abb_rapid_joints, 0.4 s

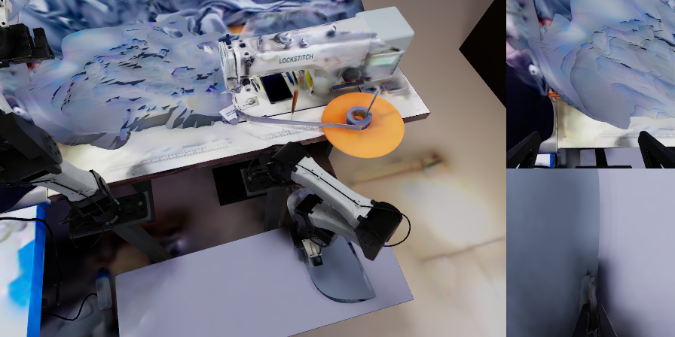R joints -148 177 33 65 8 31, -154 -306 37, -24 3 -97, 1 100 2, 9. L joints 14 76 98 -83 7 12, 277 286 643, 49 -1 -87, -1 -100 0, 95. Camera -378 -63 1145, 45 -12 -88, -25 -97 0
T_ROB_R: MoveAbsJ [-148.1,177.3,33.1,65.0,8.4,31.3], vmax, fine, tool0;
T_ROB_R: g_MoveTo 9.0;
T_ROB_L: MoveAbsJ [13.9,76.2,97.6,-82.7,7.0,12.2], vmax, fine, tool0;
T_ROB_L: g_MoveTo 94.6;

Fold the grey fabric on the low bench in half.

T_ROB_R: MoveAbsJ [-147.9,175.5,33.3,67.5,8.6,28.8], vmax, fine, tool0;
T_ROB_R: g_MoveTo 42.9;
